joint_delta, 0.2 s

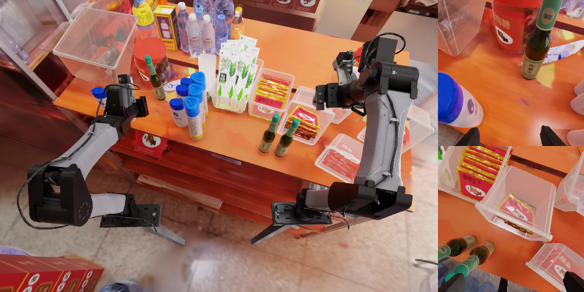R joints -13 75 98 -83 -6 -13, 274 -350 306, 49 1 -87, 3 -100 0, 92. L joints -7 74 46 -9 -8 -8, 386 295 165, 81 6 -59, 9 -100 2, 58. Camera -158 -9 859, 45 -1 -89, -1 -100 0

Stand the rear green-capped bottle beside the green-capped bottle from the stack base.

L481567626404485488501
